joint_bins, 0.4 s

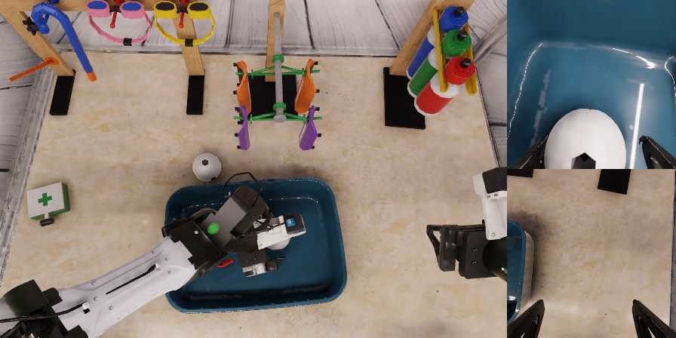R joints -11 61 64 -63 -9 -14, 252 -329 218, 52 6 -85, 10 -100 -1, 87. L joints -46 106 58 -8 20 25, 257 -45 38, 11 -62 -78, -98 -20 3, 88. Camera 154 -4 754, 34 1 -94, 2 -100 0

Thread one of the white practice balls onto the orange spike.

128 128 128 128 128 128 240 128 128 127 129 127 128 242
